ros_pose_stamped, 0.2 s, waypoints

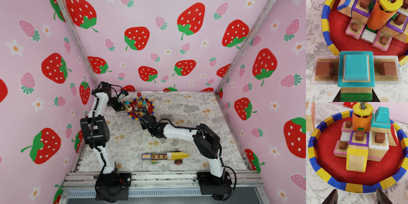R 365 123 130, 78 32 -54, 40 -91 5, 49. L 433 287 168, 25 -41 -87, -76 -65 9, 31. Camera -114 86 904, 63 -2 -78, -2 -100 2
right_pose: {position: {x: 0.3654, y: 0.1229, z: 0.1299}, orientation: {x: -0.857, y: -0.191, z: -0.473, w: 0.079}}
right_gripper: {position: 0.0492}
left_pose: {position: {x: 0.4331, y: 0.2867, z: 0.1684}, orientation: {x: 0.884, y: -0.395, z: 0.207, w: 0.141}}
left_gripper: {position: 0.0305}

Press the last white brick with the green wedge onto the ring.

right_pose: {position: {x: 0.3655, y: 0.1230, z: 0.1297}, orientation: {x: -0.857, y: -0.191, z: -0.473, w: 0.078}}
right_gripper: {position: 0.0502}
left_pose: {position: {x: 0.4394, y: 0.2619, z: 0.1756}, orientation: {x: 0.808, y: -0.483, z: 0.273, w: 0.199}}
left_gripper: {position: 0.0000}
